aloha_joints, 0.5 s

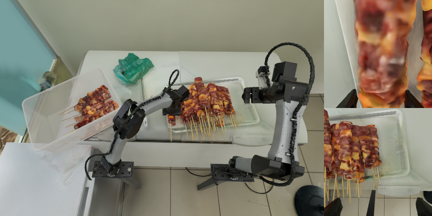R joints -12 76 99 -85 -5 -12, 272 -350 306, 47 -1 -88, 2 -100 2, 93. L joints -46 123 96 -55 -6 -46, 320 5 36, 17 -1 -99, 1 -100 1, 59. Camera -151 34 973, 47 3 -88, 3 -100 -2
[-0.806, 2.155, 1.670, -0.958, -0.111, -0.804, 0.64, -0.205, 1.335, 1.725, -1.477, -0.092, -0.212, 1.00]

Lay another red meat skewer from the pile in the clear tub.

[-0.807, 2.156, 1.668, -0.972, -0.121, -0.804, 0.46, -0.205, 1.335, 1.725, -1.477, -0.092, -0.212, 1.00]
